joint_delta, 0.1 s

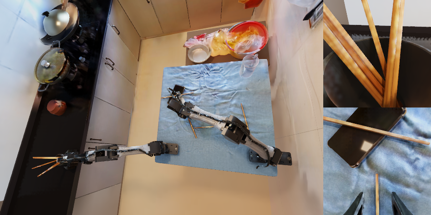R joints 65 141 125 -54 16 39, 278 178 61, 39 18 -90, 39 -92 -2, 42. L joints 102 160 126 28 0 0, -148 1040 103, -19 98 -11, 98 19 0, 93. Camera 2 4 1060, 25 30 -92, 8 -95 -29

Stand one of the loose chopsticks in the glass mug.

R500517511481498495501 L501466439511496500501
